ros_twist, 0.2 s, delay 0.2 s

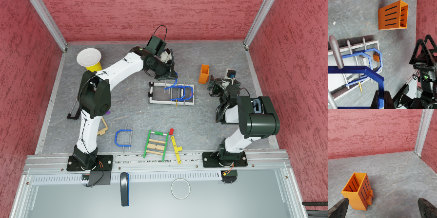R 377 -326 125, 98 -8 -17, -9 -99 -7, 99. L 367 -91 153, 3 -69 -72, -16 -71 68, 6. Camera -195 -17 917, 46 -2 -89, -3 -100 0

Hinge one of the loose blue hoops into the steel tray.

right_twist: {linear: {x: 0.000, y: 0.000, z: 0.000}, angular: {x: 0.00, y: 0.00, z: 0.00}}
right_gripper: {position: 0.099}
left_twist: {linear: {x: 0.014, y: 0.000, z: -0.109}, angular: {x: -0.05, y: -0.06, z: 0.00}}
left_gripper: {position: 0.000}
